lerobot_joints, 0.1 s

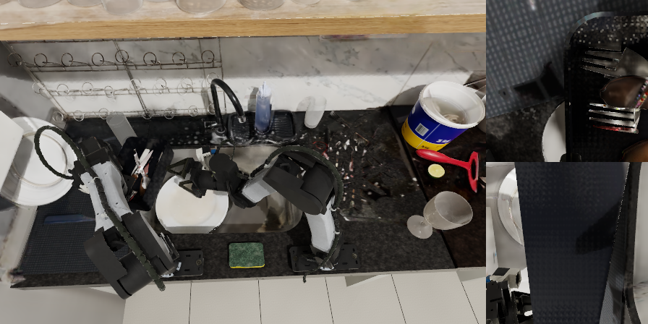R joints 55 112 44 54 -20 86, 236 207 123, 25 95 -21, -7 -20 -98, 93. L joints 32 67 50 -65 -9 -42, 160 359 123, 4 20 -98, 97 -26 -1, 3. Camera -163 16 872, 51 -2 -86, -4 -100 0
{"right_j1.pos": 54.8, "right_j2.pos": 111.7, "right_j3.pos": 44.3, "right_j4.pos": 54.5, "right_j5.pos": -20.1, "right_j6.pos": 86.4, "right_grip.pos": 100, "left_j1.pos": 31.8, "left_j2.pos": 67.3, "left_j3.pos": 50.0, "left_j4.pos": -64.5, "left_j5.pos": -8.7, "left_j6.pos": -42.4, "left_grip.pos": 3}

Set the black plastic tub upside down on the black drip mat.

{"right_j1.pos": 54.9, "right_j2.pos": 112.0, "right_j3.pos": 44.4, "right_j4.pos": 55.8, "right_j5.pos": -19.7, "right_j6.pos": 86.4, "right_grip.pos": 100, "left_j1.pos": 31.8, "left_j2.pos": 67.3, "left_j3.pos": 50.0, "left_j4.pos": -64.5, "left_j5.pos": -8.7, "left_j6.pos": -42.4, "left_grip.pos": 0}
